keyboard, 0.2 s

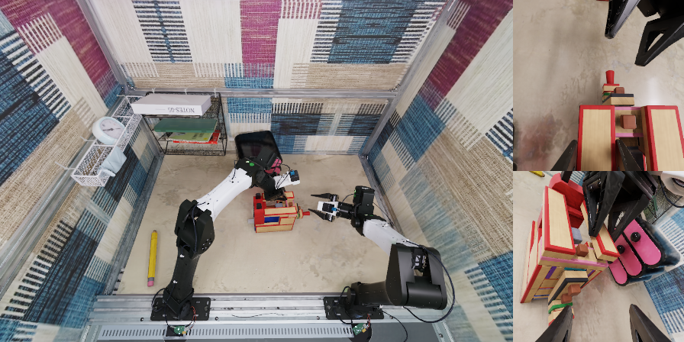R 229 752 442, -87 26 42, 21 -58 79, 53. L 113 739 473, 64 76 3, 7 -2 -100, 31. Camera 911, 1 78 63, 100 -1 0

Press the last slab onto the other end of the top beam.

L> f3 x31
